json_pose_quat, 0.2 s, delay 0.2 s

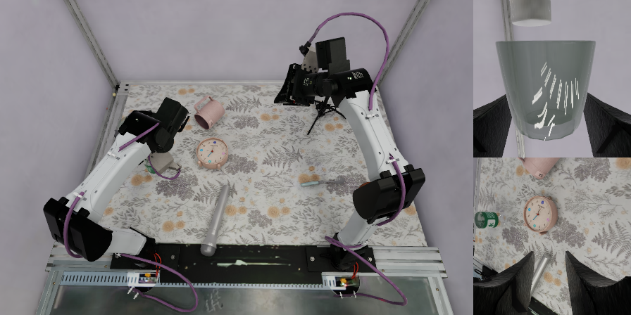R 386 -114 309, 55 55 -62, 23 -82 -52, 31. L 302 321 289, 49 61 -62, -75 66 4, 68. Camera -183 -4 945, 51 3 -86, 2 -100 -2
{"right": {"position": [0.386, -0.114, 0.309], "rotation": [0.300, -0.901, -0.024, -0.313], "gripper": 0.031}, "left": {"position": [0.302, 0.321, 0.289], "rotation": [0.387, -0.364, 0.824, 0.198], "gripper": 0.068}}

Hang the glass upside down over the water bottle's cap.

{"right": {"position": [0.388, -0.114, 0.309], "rotation": [0.298, -0.901, -0.021, -0.313], "gripper": 0.032}, "left": {"position": [0.311, 0.318, 0.244], "rotation": [0.400, -0.371, 0.816, 0.192], "gripper": 0.027}}
